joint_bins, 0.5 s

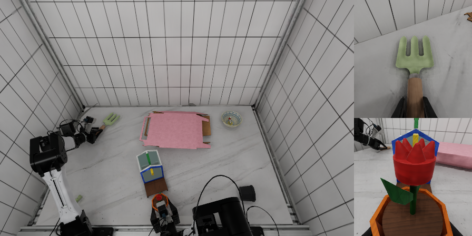R joints 100 110 29 39 76 39, 110 12 70, 92 35 -17, 36 -93 3, 62. L joints 23 133 77 15 43 31, 540 409 20, 79 -39 -47, -45 -89 -3, 23. Camera -130 -64 898, 66 1 -75, 0 -100 -1

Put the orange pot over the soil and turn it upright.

128 128 129 125 128 130 59 128 128 128 126 127 129 128
